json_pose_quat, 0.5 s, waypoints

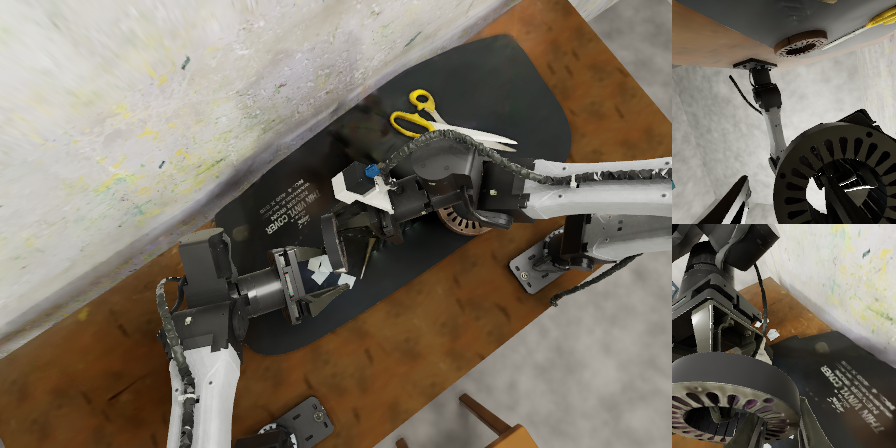R 246 31 165, 27 90 -33, 89 -37 -26, 24. L 188 65 168, -24 -93 -27, 93 -30 22, 54. Camera 153 88 764, 15 -10 -98, -54 -84 0
{"right": {"position": [0.246, 0.031, 0.165], "rotation": [0.406, -0.717, -0.389, -0.411], "gripper": 0.024}, "left": {"position": [0.188, 0.065, 0.168], "rotation": [0.423, 0.680, 0.413, -0.433], "gripper": 0.054}}

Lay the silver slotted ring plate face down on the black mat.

{"right": {"position": [0.245, 0.032, 0.165], "rotation": [0.409, -0.714, -0.390, -0.414], "gripper": 0.000}, "left": {"position": [0.191, 0.065, 0.170], "rotation": [0.432, 0.685, 0.411, -0.418], "gripper": 0.012}}
